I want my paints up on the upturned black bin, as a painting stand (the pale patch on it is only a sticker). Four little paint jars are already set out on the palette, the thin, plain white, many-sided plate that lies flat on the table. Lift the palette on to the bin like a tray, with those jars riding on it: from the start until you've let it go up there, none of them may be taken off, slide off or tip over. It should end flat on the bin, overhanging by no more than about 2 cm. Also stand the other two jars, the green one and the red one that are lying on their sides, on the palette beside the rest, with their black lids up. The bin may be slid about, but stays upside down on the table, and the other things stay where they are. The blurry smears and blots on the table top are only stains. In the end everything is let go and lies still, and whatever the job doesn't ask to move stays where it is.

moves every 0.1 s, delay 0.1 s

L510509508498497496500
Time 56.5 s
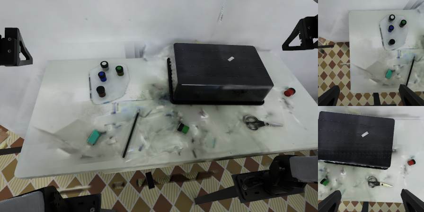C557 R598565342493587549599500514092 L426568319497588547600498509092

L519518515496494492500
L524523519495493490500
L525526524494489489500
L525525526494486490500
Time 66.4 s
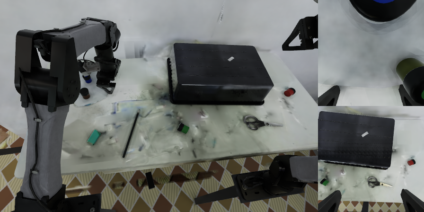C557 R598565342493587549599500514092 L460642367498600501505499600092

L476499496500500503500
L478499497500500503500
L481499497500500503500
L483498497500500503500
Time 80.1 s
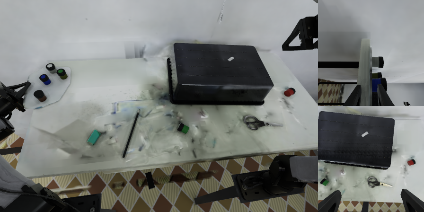C557 R598565342493587549599500514092 L380640362547500588499400500026

L499496500
L499496501
L498496501
L498496501
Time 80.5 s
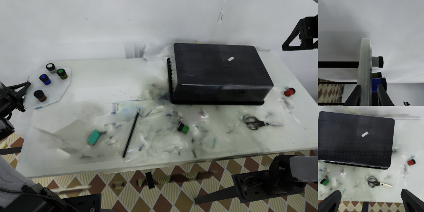C557 R598565342493587549599500514092 L380640362547500588499400500026

L499498501
hold
hold
hold
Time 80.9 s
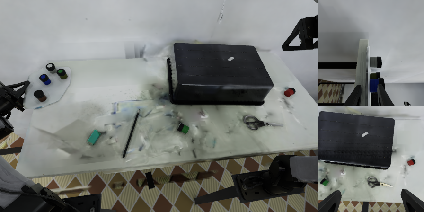C557 R598565342493587549599500514092 L380639362547500588500400500026

L501501503500500499487
L502501506500500499487
L502501506500501500488
L503501505500501500494
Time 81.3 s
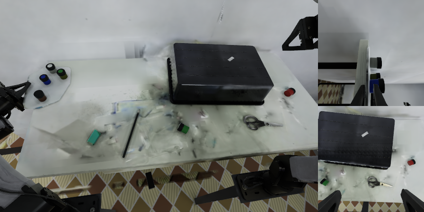C557 R598565342493587549599500514092 L380639363546500589500400500011

L502501504
L500500503
L500499503
L500499503
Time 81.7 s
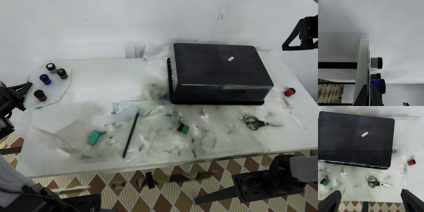C557 R598565342493587549599500514092 L380640363547500588499400501008

L501499503501501501492
L501500503501500500492
hold
hold
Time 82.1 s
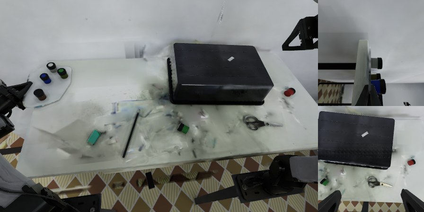C557 R598565342493587549599500514092 L381639364547500588500400500003

L499502499
L500502499
L500503499
L500493498
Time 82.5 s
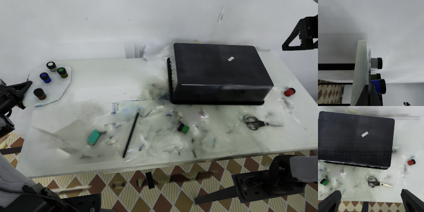C557 R598565342493587549599500514092 L380638364547499588500400499003

L500484498
L500469498
L500453498
L503438499
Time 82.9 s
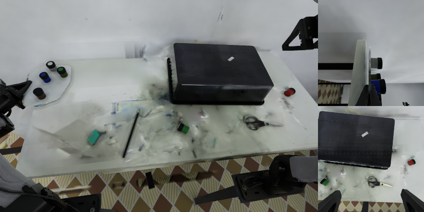C557 R598565342493587549599500514092 L381635364547499588499400500003

L505432500
L521440502
L536452505497500497497
L547472507496501496497
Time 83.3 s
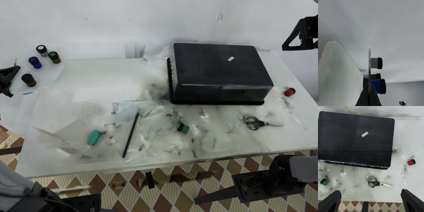C557 R598565342493587549599500514092 L384614365547498588502400496003

L548485508496501496497
L544493506497499497497
L528496502497497498497
L527492502499498500497
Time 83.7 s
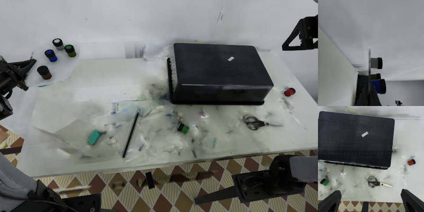C557 R598565342493587549599500514092 L401612368550499587498400501003

L530488504
L539487504
L533488503
L533487503502500503497
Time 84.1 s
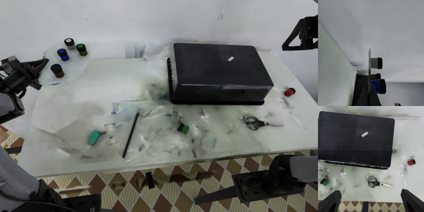C557 R598565342493587549599500514092 L412612370550500586496400503003

L532487503503500503497
L538486502503500503497
L532486501503501503497
L533484501504501504497
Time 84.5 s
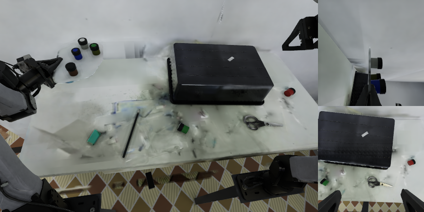C557 R598565342493587549599500514092 L423612372552501585496400504003

L532483502505500504497
L538484502504500504497
L533485501504501504497
L533484501505501504497
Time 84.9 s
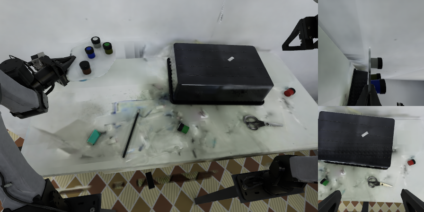C557 R598565342493587549599500514092 L435610374555501584497400504003

L531484502504501503497
L537485502504501503497
L532486500504501503497
L532486500503501503497
